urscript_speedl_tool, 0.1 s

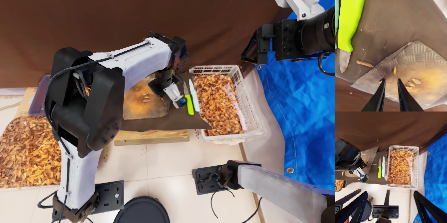R 245 218 250, -9 87 48, 99 1 16, 95. L 19 498 302, 3 100 6, -77 6 -64, 27. Camera 549, 7 91 40, 100 -7 0

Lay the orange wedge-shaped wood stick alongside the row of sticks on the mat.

speedl(in_tool([0.000, 0.000, 0.000, 0.00, 0.00, 0.00]), a=5) # right
rq_move(0) # right
speedl(in_tool([0.006, 0.012, 0.049, -0.11, 0.05, 0.00]), a=5) # left
rq_move(180) # left
